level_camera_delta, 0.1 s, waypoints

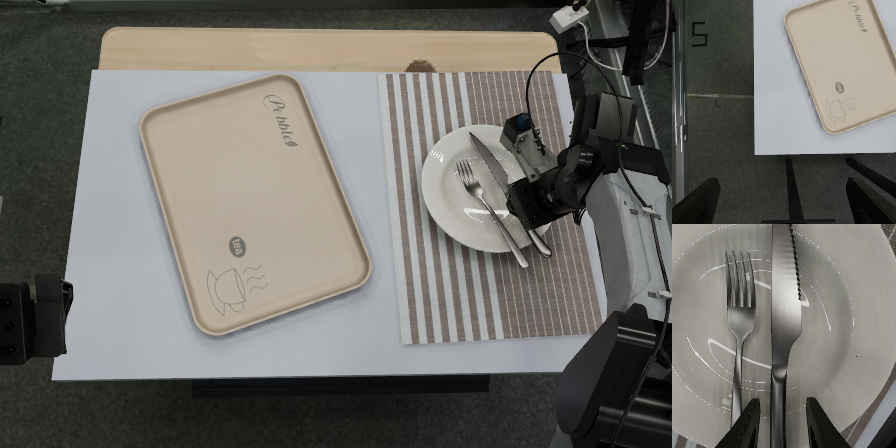R 311 790 320, -10 97 23, 90 -1 43, 34. L -271 548 121, 1 88 48, 100 -1 1, 92. Camera 852, 4 94 33, 100 -5 0

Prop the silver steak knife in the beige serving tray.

R497513492496502500499
